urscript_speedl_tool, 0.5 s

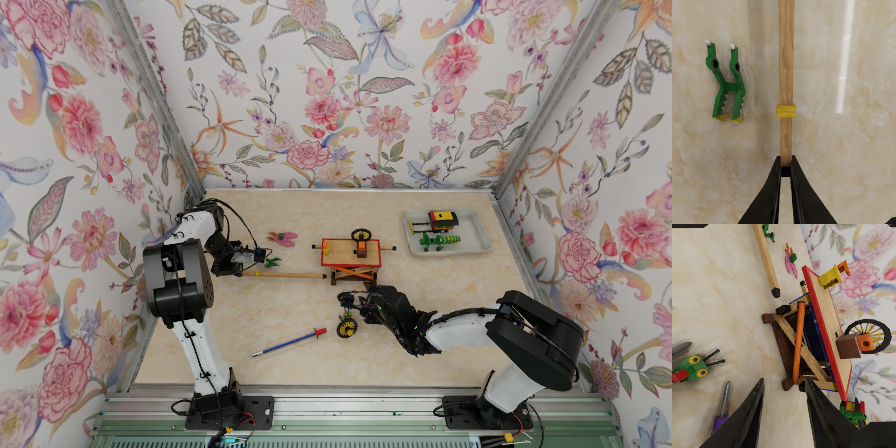R 86 810 426, -41 50 76, 29 -72 63, 40. L -285 824 495, 21 98 -2, -3 -1 -100, 10. Camera 876, 0 77 64, 100 -1 0

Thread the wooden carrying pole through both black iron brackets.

speedl(in_tool([0.000, 0.000, 0.000, 0.00, 0.00, 0.00]), a=5) # right
rq_move(145) # right
speedl(in_tool([0.001, 0.000, 0.000, 0.00, 0.00, 0.00]), a=5) # left
rq_move(255) # left
